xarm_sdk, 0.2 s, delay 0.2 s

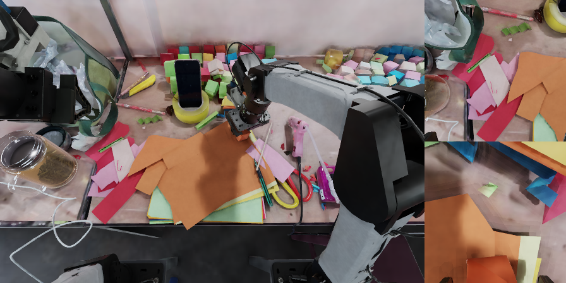R 394 -81 46, 14 7 -99, 43 -90 0, 61. L 274 273 303, 44 0 -90, -1 -100 -1, 92. Camera 67 18 571, 47 -1 -88, 0 -100 1
right.set_servo_cartesian([394.3, -80.9, 46.1, -179.8, -9.3, 25.5])
right.set_gripper_position(559)
left.set_servo_cartesian([273.6, 273.3, 303.4, -179.6, -26.3, -0.7])
left.set_gripper_position(850)

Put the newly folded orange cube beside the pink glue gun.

right.set_servo_cartesian([384.8, -83.7, 37.5, -179.7, -7.3, 25.6])
right.set_gripper_position(549)
